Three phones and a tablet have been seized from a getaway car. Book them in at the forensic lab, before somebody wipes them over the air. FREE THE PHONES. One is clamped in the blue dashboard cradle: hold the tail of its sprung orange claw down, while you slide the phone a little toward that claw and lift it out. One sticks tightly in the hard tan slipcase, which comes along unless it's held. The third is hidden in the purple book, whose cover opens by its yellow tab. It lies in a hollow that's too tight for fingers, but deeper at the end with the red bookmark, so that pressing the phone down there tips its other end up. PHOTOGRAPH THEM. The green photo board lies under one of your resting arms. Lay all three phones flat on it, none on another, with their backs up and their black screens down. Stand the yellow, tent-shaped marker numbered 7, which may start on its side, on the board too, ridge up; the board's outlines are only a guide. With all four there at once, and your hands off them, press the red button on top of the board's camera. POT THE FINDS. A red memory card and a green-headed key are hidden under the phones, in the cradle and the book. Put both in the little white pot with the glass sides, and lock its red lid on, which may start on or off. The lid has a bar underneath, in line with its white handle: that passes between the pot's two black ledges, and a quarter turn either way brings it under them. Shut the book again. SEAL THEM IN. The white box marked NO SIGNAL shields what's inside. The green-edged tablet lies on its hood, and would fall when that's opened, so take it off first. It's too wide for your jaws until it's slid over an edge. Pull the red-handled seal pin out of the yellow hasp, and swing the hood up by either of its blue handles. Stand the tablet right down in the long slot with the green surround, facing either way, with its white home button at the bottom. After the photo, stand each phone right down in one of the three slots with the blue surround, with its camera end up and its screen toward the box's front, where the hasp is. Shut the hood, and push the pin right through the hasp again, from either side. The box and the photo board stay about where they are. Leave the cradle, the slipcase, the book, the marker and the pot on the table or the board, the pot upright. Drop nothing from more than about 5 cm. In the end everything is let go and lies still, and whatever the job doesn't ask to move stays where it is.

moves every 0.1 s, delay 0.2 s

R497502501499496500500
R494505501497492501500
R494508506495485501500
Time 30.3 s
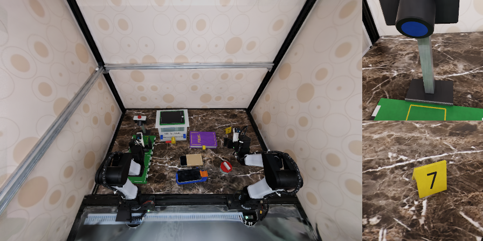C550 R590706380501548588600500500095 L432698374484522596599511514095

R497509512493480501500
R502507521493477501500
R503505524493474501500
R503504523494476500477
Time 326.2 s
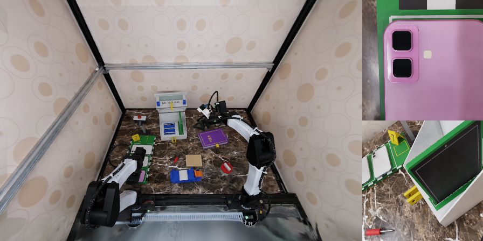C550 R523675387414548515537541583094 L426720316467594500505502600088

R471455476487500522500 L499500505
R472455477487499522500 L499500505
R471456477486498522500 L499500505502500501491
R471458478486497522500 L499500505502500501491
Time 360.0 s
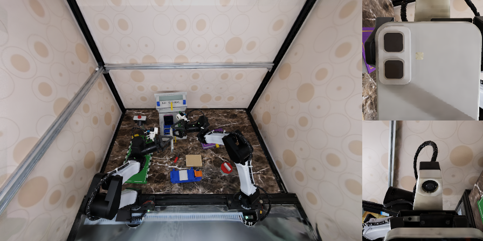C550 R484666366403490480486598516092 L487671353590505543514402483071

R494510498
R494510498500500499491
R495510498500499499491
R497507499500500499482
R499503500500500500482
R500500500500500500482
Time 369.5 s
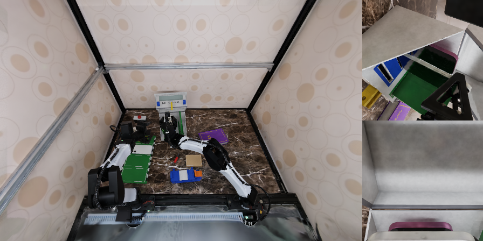C550 R477680406490511599599500510071 L452680379548548574500416554094

R503500498 L485525484479491516500
R503501498 L483526482478490518500
R503503498 L482526481477490519500
R503504498 L481528480476489520500
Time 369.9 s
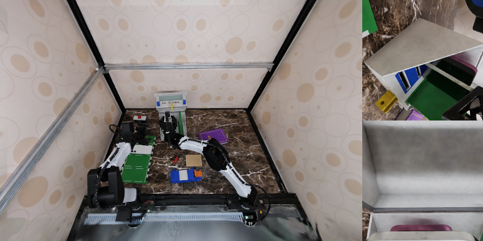C550 R477679406490510599599501510071 L449684377539561569505424564094

R503504498 L480527479476489520495
R503505498 L480526479476489520495
R503506498 L480525478476489520500
R503506498500500498500 L480524477476489520500
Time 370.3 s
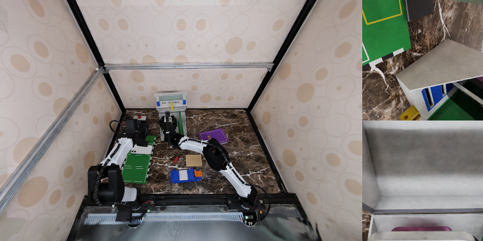C550 R477679406490509599599502510071 L446689374523578559511438578091

R503506498 L480523476476489520500
R502503499 L479521474477488520500
R502504499 L480521474476488520500
R501506499 L480520473476488520500
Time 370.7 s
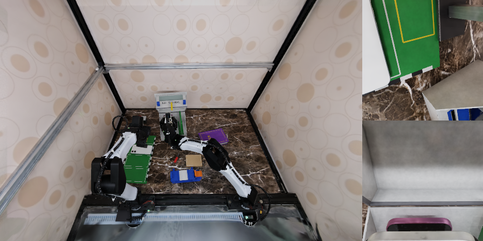C550 R477681406490510599599501510071 L443695372506589544515455588090

R501510499 L479519473476488521500
R501513499501500499500 L479518471476489521500
R500517500 L479516471476489521500
R500521500 L480515471477490521500
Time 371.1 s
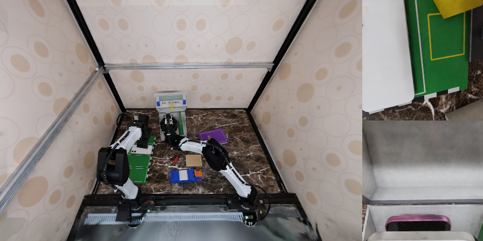C550 R478682406490509599599502510071 L441700369489596527514474596090

R500525500 L483513474480491518500
R500529500498500497500 L485510476483493515500
R499529500498500496500 L487505479486494512500
R499527500498500496500 L489501482489496510500
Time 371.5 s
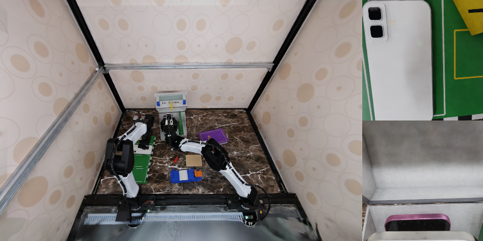C550 R478683405490507599599504510072 L439706367475596511509491599090

R500526500498500496500 L491500483491497508500
R501523500498500496500 L492500483492498507500
R500522500498500496500 L492501483492498507500
R500522500498500496500 L492500483492498507500
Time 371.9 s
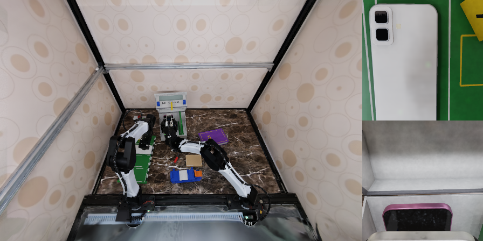C550 R478686405490507599599503510072 L438707367472596507507495600090

R500522500498500496500 L492500483492498507500
R500521500498500496500 L491500483493498507500
R500519500498500496500 L491500483493498507500
R500519500497500496500 L492500484493499506500
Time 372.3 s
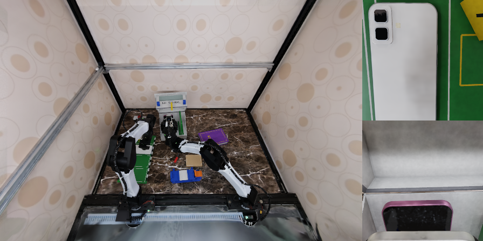C550 R478687405490507599599503510072 L438707367472596507507495600090

R499518500497500496500 L494501485493499504500
R499516500498500496500 L496501489495500503500
R498511501498500496500 L498501493497500501500
R499505501499501497500 L499500496
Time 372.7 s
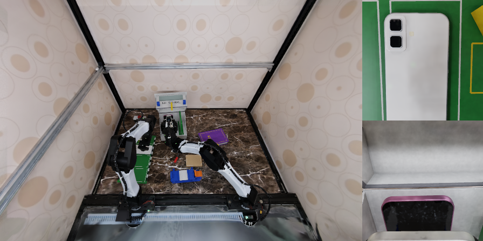C550 R478689405489508599599503510072 L436707365467594502506499600090

R499505501499500497500 L500501498
R499504502499501497500
R499504502499501497500
R499504501499500497500
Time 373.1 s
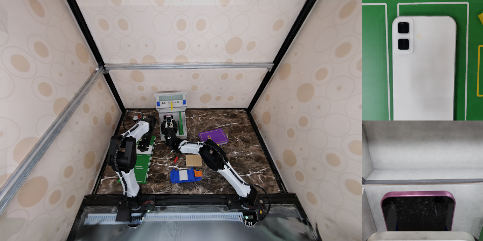C550 R478690405489508599599502510072 L436707364466594501506501600090

R499504501
R499504501
R499504501
R499504501
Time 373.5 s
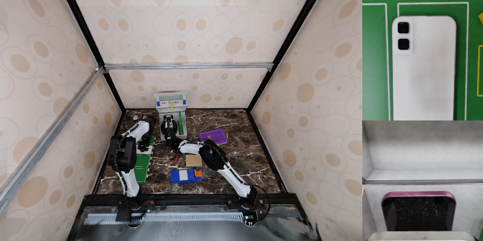C550 R477690406490508599599502510071 L436707364466594501506501600090

R500504500
R500504500
R500504499
R499504499
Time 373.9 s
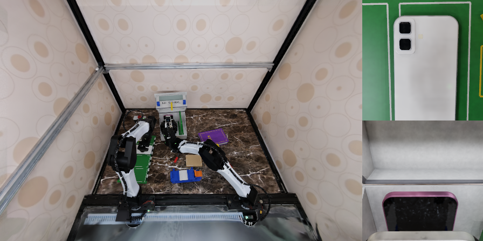C550 R477690406490508599599501510071 L436707363466594500506502600090

R500503499
R500504500
R500504500
R500504499
R500503499499500499521 L500501503502500500500
R500503500499500499521 L500503507503500499500
R500501500499500500513 L496511509504501499500
R500497500 L494517509504501499500
R500492499502500503500 L491524506
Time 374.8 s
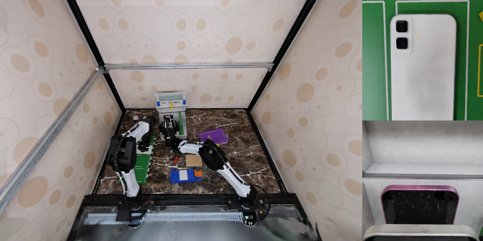C550 R477692406490510599599498510092 L436708364467594502506500600090

R500491497502501504500 L489527505
R501490491502501504500 L489526504501500500500
R502489485503501505500 L491525502499500501500
R503488477502501505500 L493520501
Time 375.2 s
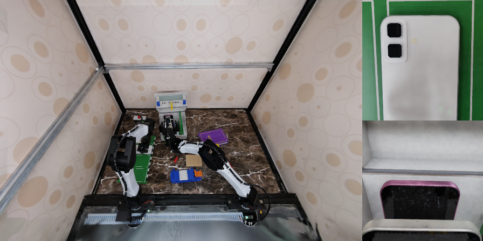C550 R477693406490511599599497510092 L434714364467594504507498600090

R501480470502501506500 L494516500498499501500
R498470467501498509500 L494510499
R496461467500496513500 L495508500
R495457471496493518500 L496506499
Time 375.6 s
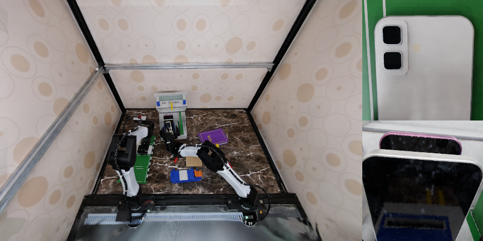C550 R478701399490516598599492511092 L432719363467594503507499600090

R492460474492490520500 L496505499
R492464478489487522500 L496505499
R492466479487485523500 L496505499
R494468480487484523500 L496505499498500501491
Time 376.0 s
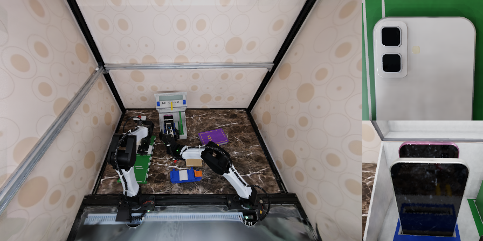C550 R477695391482520596598504518092 L432720363467594503506499600090

R496467482486484523500 L497504499498500501491
R498467482487483524500 L498503499498500501482
R501466485487483524500 L498500500499500501482
R504466485487483524500 L499500500499500500482
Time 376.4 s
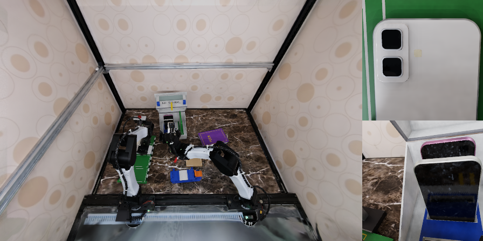C550 R475690384463528589592525530092 L432721363467594502506501600078

R504465484487482523500 L499500500499500500482
R505465483488481523500 L499499497498500500491
R506465482488481523500 L499498495497500500491
R508465482489481523500 L499491494497500500491
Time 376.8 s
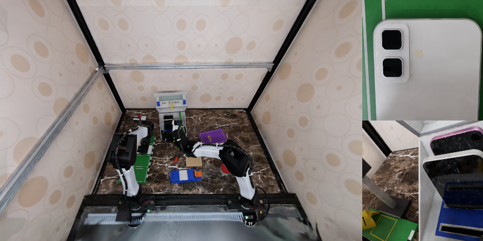C550 R478686381446532577581546537092 L432721363467594501506501600071

R509463482490480523500 L500485493496501499490
R510461483491479524500 L506474498501504497490
R511458483491479524500 L512465506507506493490
R509459484494481522500 L516463511512508491490
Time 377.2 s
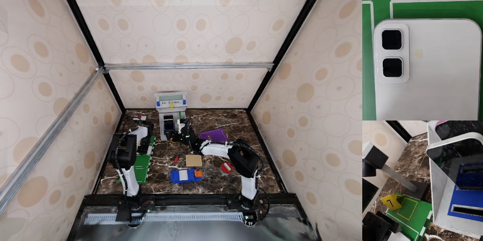C550 R482685377430534562566564540092 L431720361467594498507504600071

R507461484496483519500 L519463513515509491490
R505463484498485517500 L519469512515509491490
R506465486499487516500 L520477510514509491490
R513464486497485517500 L525478507515512488490
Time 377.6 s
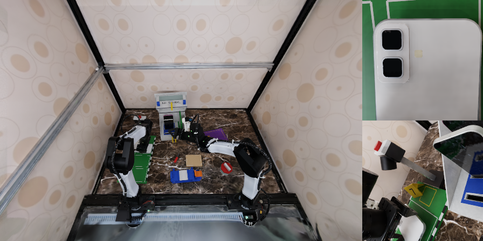C550 R486681375417529548550578539092 L434713363473596506512497599071

R518463487496483519500 L530474506518515486490
R522462487495480520500 L534468506521518484490
R522462485495479520500 L536465507523519483490
R520463481495477519500 L537466508523519483490
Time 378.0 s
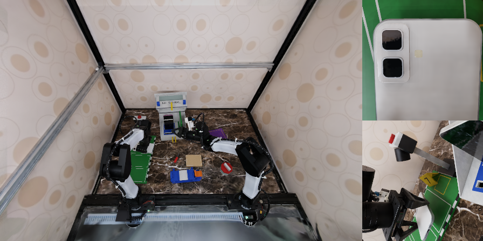C550 R491680373409523536536586536092 L438710361483597517521487597071

R519466479495476518500 L538467509524520483490
R518470479494476516500 L539466509524520482490
R517475481493476515500 L539464510525520482490
R513482482492476512500 L539461511526520482490
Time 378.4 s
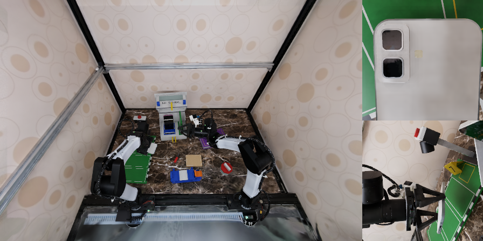C550 R498673372402510518515594532092 L445704359501595532532470590071

R510484484491477511500 L538459511527520482490
R504480486492479510500 L538458511527520482490
R500476488493481509500 L538456511528521481490
R497478491495485507500 L538454511528521481490
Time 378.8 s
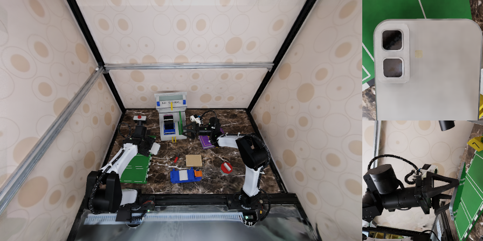C550 R502672369400500499499598519092 L453699357519588544539452579071

R495483494496489505500 L537452511529521481490
R496488497498493503500 L536449510530521481490
R497492498499496502500 L536447509532521481490
R499492499 L535445508532521481490
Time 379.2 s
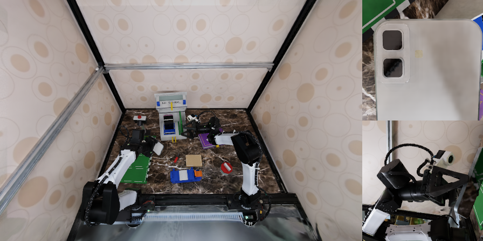C550 R501669368401493485491599510092 L461694356539577551542436564071

R500493500 L535443507533521481490
R500492500503500501500 L535441506534521481490
R500493500503500501500 L535439504535522481490
R500493500503500501500 L534437502536522481490
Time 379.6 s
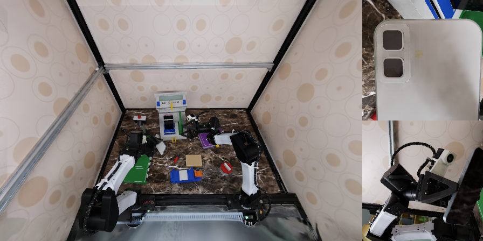C550 R501669368402492484491599507092 L468688355557561555539421547071

R500493500503500501500 L534435500537523481490
R500493500503500501500 L534434497537523481490
R500494500503500501500 L533434494536522482490
R500495500 L527442494530518485490
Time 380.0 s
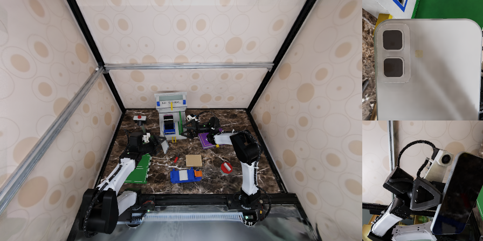C550 R501668368402492483491599507092 L475682355573542555532409527071

R500496499 L526447491528518487490
R500496499 L524450490527517487490
R500497499 L523454489526516488490
R500497499 L521459488523515489490
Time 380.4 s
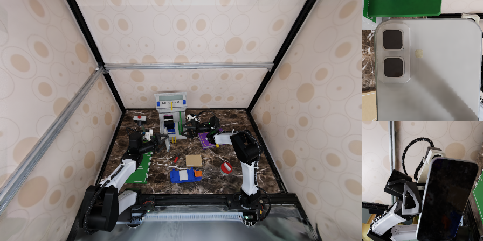C550 R501668368402492483490599509092 L480675356582524551523403509071

R500497499 L519462488521514490490
R500497499 L517464488520512492490
R500497499 L514469488517510494490
R500497499 L511473489514509495490
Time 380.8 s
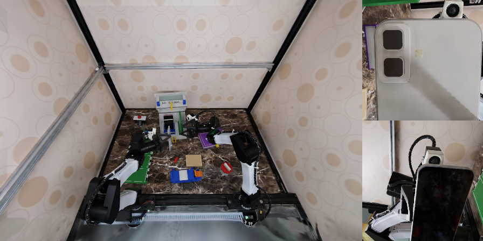C550 R501668368402492483490599509092 L484673355588515546516401502071

R501497500 L509477490512507496490
R500498500 L509479491511507497490
L508477491512506497490
L508475491513506497490
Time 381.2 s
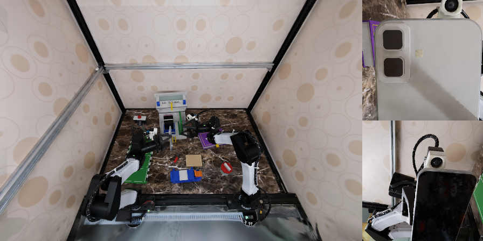C550 R501667368402492483490599510092 L486673355589513544514401501071

L508475491513506497490
L508475491513506497490
L508475491513506497490
L506476493513505497490
L504478495512504497490
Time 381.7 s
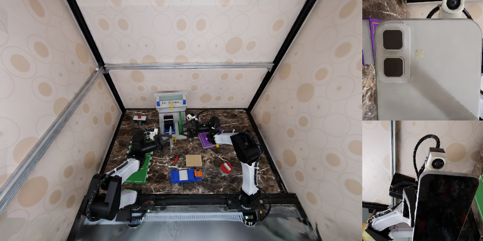C550 R501667368402492483490599510092 L486673354590512543513401500071

L502482497510502498490
L501487498507501499490
L500493500504500499490
L499497501
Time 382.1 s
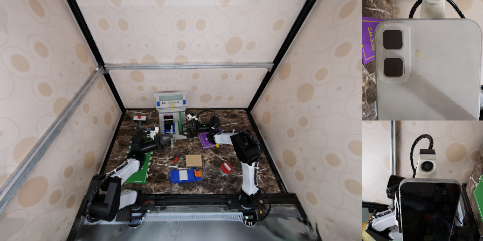C550 R501667368402492483490599510092 L488669353591507540511401492071

hold
L499503502
L499504502
L499504502
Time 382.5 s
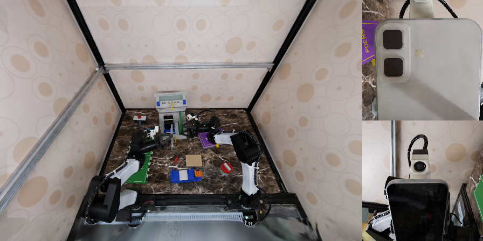C550 R501667368402492483490599510092 L488666352592504539510401488071

L499503502
L499503502
L499503502
L499502501
L500502501
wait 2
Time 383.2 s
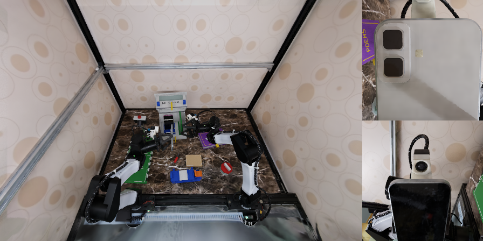C550 R501667368402492483490599510092 L488667353592505540510401489071

R497501500499501500500
R494502501
R486502501498502499500
R477501500498503499500
R469501498498503499500
R466501497
R469500498500502500500
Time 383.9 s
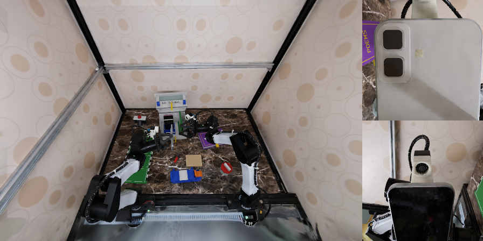C550 R497666367402492483491599508092 L488667353592505540510401489071

R473502499
R479506501500502500500
R482510502
R486512501500501499500
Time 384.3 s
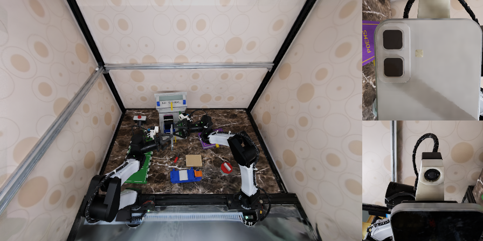C550 R488662365402491482490599510092 L488667353591505540510401489071

R487511499 L501500497
R488511498 L502500496
R489511498 L502500496
R489511498 L502500496
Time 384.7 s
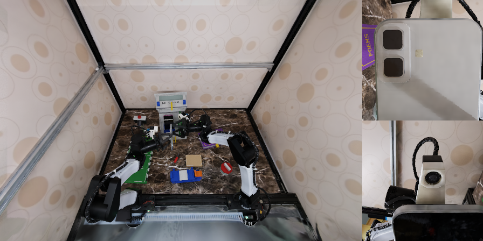C550 R486662366402492483490599509092 L487667354590505542511401489071

R489511498 L502499496
R489510498501500500491 L502499496
R490510498500500500491 L503499496
R492507497500500500482 L504498495501503500490
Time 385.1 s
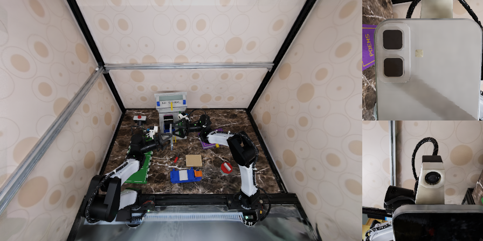C550 R486663366402492483490599509090 L487668354590506543511401490071

R494503496501500501482 L505497495502504500490
R495499496501500501482 L505496495502504500490
R496495495502500501482 L505496495502504500490
R496495494502499501482 L505496494502504500490
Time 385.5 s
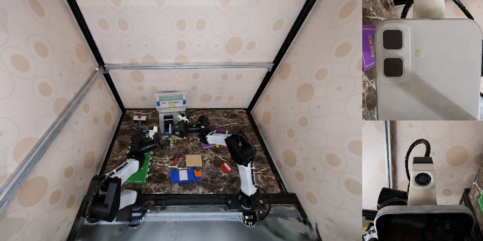C550 R485666366402493484492599508066 L486668354590506544511401491071

R497496493501498501482 L505493494503504500490
R498497493500498500482 L505492495505504499490
R498499493499498500482 L505490495506504499490
R498500493498497499482 L505489495506504499490
